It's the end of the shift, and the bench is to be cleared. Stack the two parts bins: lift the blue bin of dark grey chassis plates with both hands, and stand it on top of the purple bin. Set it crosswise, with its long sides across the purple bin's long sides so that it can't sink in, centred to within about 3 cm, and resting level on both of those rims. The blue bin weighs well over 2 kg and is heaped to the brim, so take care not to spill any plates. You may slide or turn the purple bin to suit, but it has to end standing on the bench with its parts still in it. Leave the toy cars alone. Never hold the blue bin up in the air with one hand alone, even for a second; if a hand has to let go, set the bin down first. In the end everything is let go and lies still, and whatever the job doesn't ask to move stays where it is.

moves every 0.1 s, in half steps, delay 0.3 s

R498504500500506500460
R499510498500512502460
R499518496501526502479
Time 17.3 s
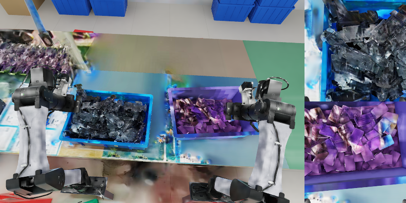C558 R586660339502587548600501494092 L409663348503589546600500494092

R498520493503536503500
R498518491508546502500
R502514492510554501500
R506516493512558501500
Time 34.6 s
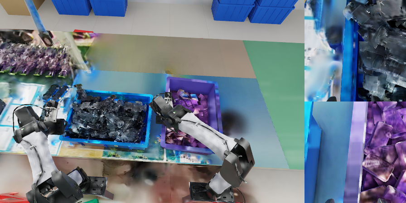C558 R514696354504583556600498495044 L389694341505580560600499494037

R461488508508508502500 L496494507512508501500
R463490509508508502500 L498494508512506501500
R466492506506506501500 L500496506511506499500
R471492507506506501500 L503498505511506499500
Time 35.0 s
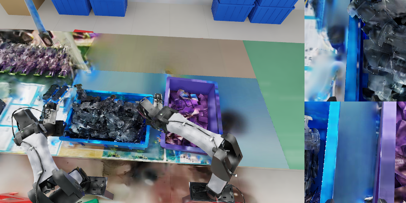C558 R504697353504582558600498495044 L387696341505578562600499494037

R480490507506504501500 L501496504511506499500
R482488508506504501500 L502496507508506500500
R482490508506504501500 L500494506508506500500
R477490509506504501500 L500494506508506500500
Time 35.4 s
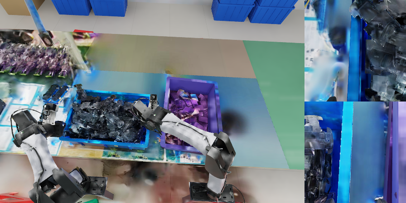C558 R498698352505581558600499494044 L387697341505577563600499494037

R477492509506504501500 L500496506509506498500
R483490510 L503498505509504498500
R489488510 L503498505509504498500
R495486511 L505496505507504498500
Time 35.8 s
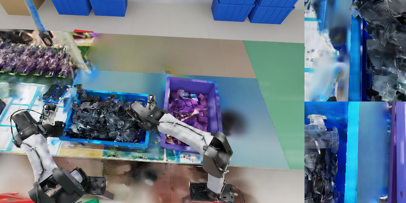C558 R496698352505581559600499493044 L386697341505577564600500493037

R495486511 L502492507508504500500
R495488511 L502490507508504500500
R495486511 L502492507508504500500
R495486511 L505492505509504498500
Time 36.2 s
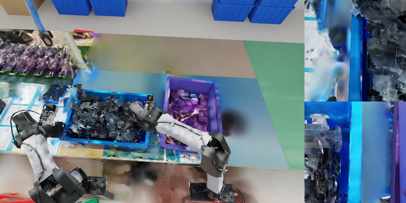C558 R495698352505581559600499492044 L386698340505577564600499493037

R495488511 L505492505507504498500
R495486511 L505492505507504498500
R495486511 L505492505507504498500
R495486511 L505492505507504498500
R495488511 L505492505507504498500
R495486511 L505492505507504498500
R496490509 L503492505506504500500
R496492507 L501494504506504501500
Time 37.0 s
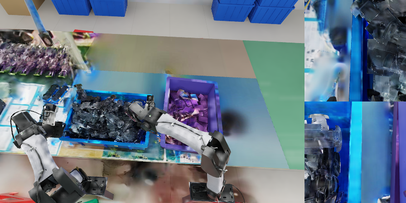C558 R495698352505581559600499492044 L386697341505577564600500493037

R496494507 L500496502
R496494507
R496494507
R496494507
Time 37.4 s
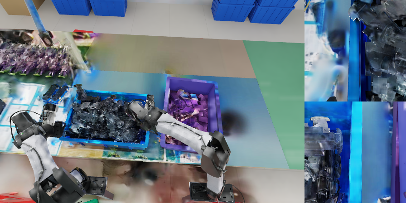C558 R494697352505580559600500492044 L386697341506575566600499491037

R496494507
R497494505
R499496504
hold
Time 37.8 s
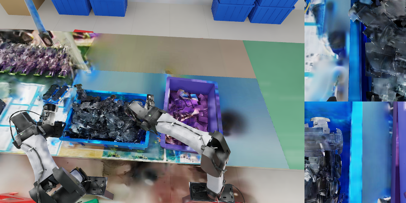C558 R494697353505580560600500492044 L386697341507575566600499491037

hold
hold
hold
R498518516500496502500 L499518510494496499500
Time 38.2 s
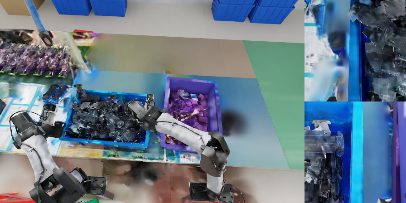C558 R494697353505580560600500492044 L386696341506574567600500491037

R496536530497494503500 L497536520490492498500
R496556540495492503500 L497554534490490498500
R496574547495492505500 L496566547490490498500
R496580548495492505500 L490566553494490500500
R490576547497490505500 L488560557497488503500
R485560542498490508500 L485548552499488504500
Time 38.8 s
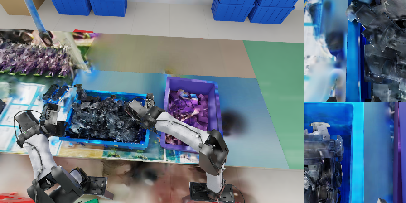C558 R494700357506579560600499492044 L387701344507575565600498490037

R487550536498490508500 L484540545499490504500
R489542528498492508500 L484532537499490504500
R490540522498492508500 L488530532499492504500
R496528509495492505484 L494518517495492503492
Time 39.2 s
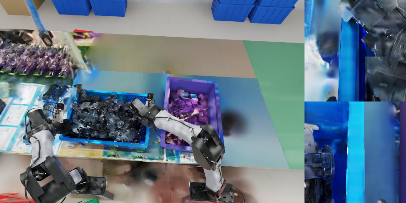C558 R495710363507580559600498492044 L388710351508576564600497491037

R500516500493492502484 L497506505492492500492
R499510498493492502463 L498502501492492500468
R499508498493494502471 L498502501492494500471
R499508498493494502481 L496502501494494500482
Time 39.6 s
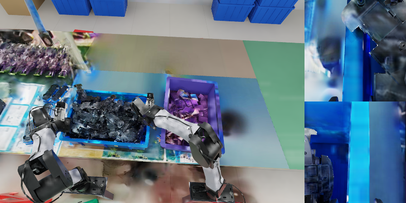C558 R495713366506580560600498493033 L387713354506576565600498492031

R500508498494492500481 L494502500491494502482
R500508498494492500481 L494502500491494502482
R493488504503496505490 L488486514506498508490
R487470511513500507490 L481468524519504513490
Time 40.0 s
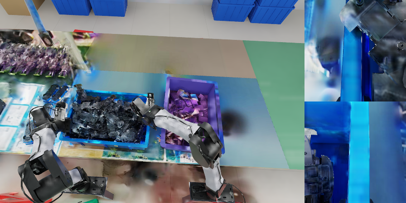C558 R495713366505580559600499492020 L388713354507576565600497492019

R483452516517502513490 L477452533527504517490
R481436526523502516490 L474436545534506519490
R483436527521502516490 L476436544532506519490
R483438527521502514490 L476436544530506518490
R483438527521502514490 L476436544530506520490
R483438527521502514490 L476436544530506520490
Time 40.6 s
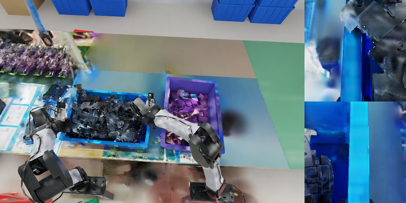C558 R495713366505580559600500491019 L388713354507575566600498492019

R483438527521502514490 L476436544530506518490
R483438527521502514490 L476436544530506518490
R483438527521502514490 L476436544530506520490
R483438527521502514490 L476436544530506520490
R483440527521502514490 L476436544530506518490
R483440525521502514490 L476436544530506518490
R483442525521502514490 L476436544530506520490
R485442525519502513490 L476436544530506520490
R485442525519502513490 L476436544530506518490
R485442525519502513490 L476436544530506520490
R483442525519502513490 L476436544530506520490
R485442525519502513490 L476436544530506518490
R485442525519502513490 L476436544530506520490
R485444525519502513490 L476436544530506520490
R486444523519502513490 L476436544530506520490
R486444523519502513490 L476436544530506520490
R486444523519502513490 L476436544530506520490
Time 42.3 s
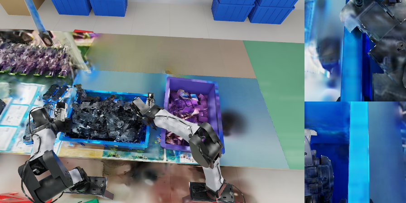C558 R495713366505580560600500492019 L388713354507575566600497492019

R486444523519502513490 L476436544530506520490
R485444525519502513490 L476436544530506520490
R486446523519502513490 L478438544530506518490
R489448520515502512490 L479440542529506518490
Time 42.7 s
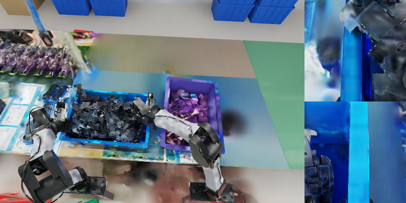C558 R495713366505580560600500492019 L387713354507575566600498492019

R490452516513502514490 L482444539527506517490
R492456515511502513490 L483446535525504517490
R493458513511502513490 L485448535523504516490
R499452504502500509490 L487444526515504514490
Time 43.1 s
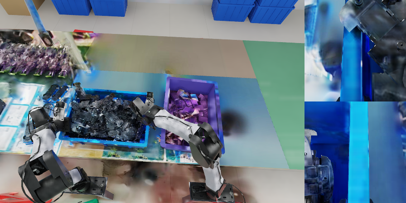C558 R494711367505578563600501492019 L387712355506573568600499492019

R506448493495500505490 L492440515507504512490
R504426491491498504490 L488410514506502516490
R499412489488496507490 L484380514506502518490
R496416491486496507490 L483358518509502521490
R496432491483498504490 L483352518511500521490
R497464487481496501490 L486386515510500519490
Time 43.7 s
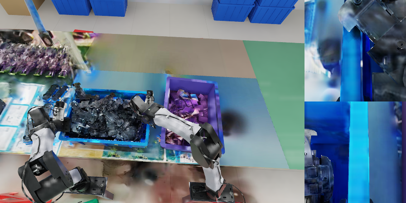C558 R495706367506579562600498493019 L387710354508575565600497492019

R502470484478496498490 L489404512503498513490
R502474484476496498490 L486414513498496510490
R514464485476496498490 L499394512499494512490
R524458488480496499490 L510378517504494516490
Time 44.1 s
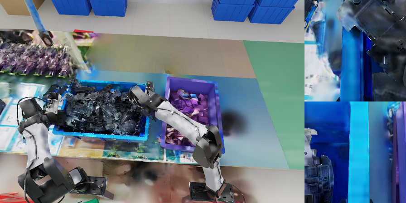C558 R494690368505578563600499493019 L387693355507574567600499491019

R558460482479496501490 L538384520508494517490
R587466475479496501490 L560394517510492517490
R594484479483494504490 L571422522513490516490
R594486481490494508490 L576434526519488515490
